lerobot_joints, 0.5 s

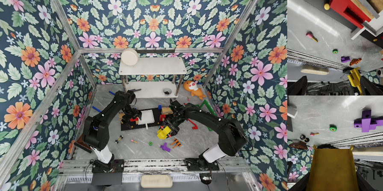R joints 31 90 62 -59 -48 76, 173 -62 142, -36 64 -67, -74 -64 -21, 68. L joints -22 97 82 -81 26 -60, 235 132 163, -26 -35 -90, 64 -76 11, 86. Camera -125 84 908, 63 -1 -78, -2 -100 0
{"right_j1.pos": 31.0, "right_j2.pos": 89.9, "right_j3.pos": 61.6, "right_j4.pos": -59.1, "right_j5.pos": -47.7, "right_j6.pos": 75.5, "right_grip.pos": 72, "left_j1.pos": -22.1, "left_j2.pos": 97.1, "left_j3.pos": 82.3, "left_j4.pos": -81.3, "left_j5.pos": 25.7, "left_j6.pos": -59.9, "left_grip.pos": 91}

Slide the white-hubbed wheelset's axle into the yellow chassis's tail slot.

{"right_j1.pos": 22.2, "right_j2.pos": 86.1, "right_j3.pos": 62.1, "right_j4.pos": -60.4, "right_j5.pos": -40.0, "right_j6.pos": 57.4, "right_grip.pos": 54, "left_j1.pos": -11.6, "left_j2.pos": 88.3, "left_j3.pos": 73.2, "left_j4.pos": -80.1, "left_j5.pos": 17.0, "left_j6.pos": -52.5, "left_grip.pos": 92}
